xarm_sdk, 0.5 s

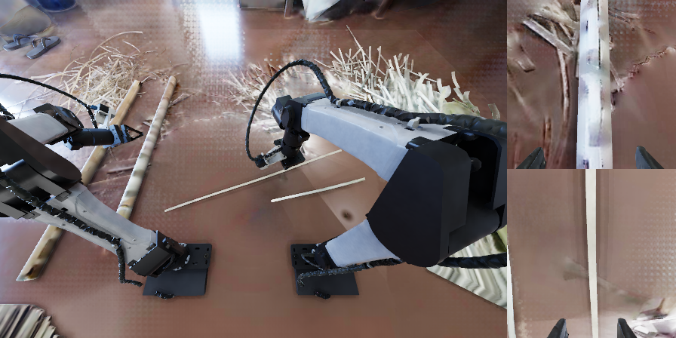R 302 -120 91, -1 -1 -100, 94 35 -1, 39. L 434 494 78, 62 -27 -74, 3 -93 36, 70. Camera 56 -6 557, 43 0 -90, 0 -100 0
right.set_servo_cartesian([302.5, -119.9, 91.0, -179.2, 0.5, 110.3])
right.set_gripper_position(351)
left.set_servo_cartesian([434.2, 494.4, 78.0, 154.1, -35.0, 17.1])
left.set_gripper_position(643)

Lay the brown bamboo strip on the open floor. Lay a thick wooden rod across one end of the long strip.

right.set_servo_cartesian([300.1, -120.5, 37.1, -179.2, 0.4, 110.8])
right.set_gripper_position(342)
left.set_servo_cartesian([465.9, 478.8, 36.8, 154.0, -34.8, 16.6])
left.set_gripper_position(633)
